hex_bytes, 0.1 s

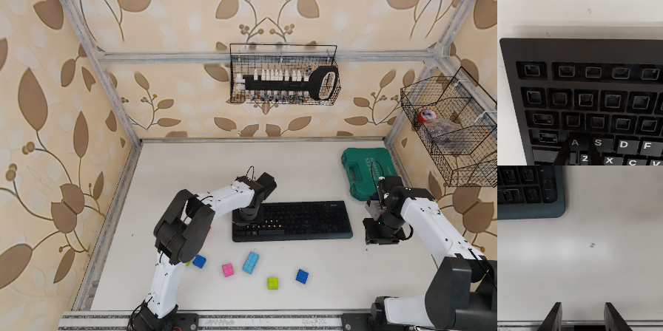R 379 801 341, 0 100 -1, 100 0 -1, 35. L -18 877 449, -9 99 13, 100 8 5, 14. Camera 905, -1 78 63, 100 1 0

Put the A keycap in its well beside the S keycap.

8008008008008008009F58057FC7FC7D37D77FFEAD
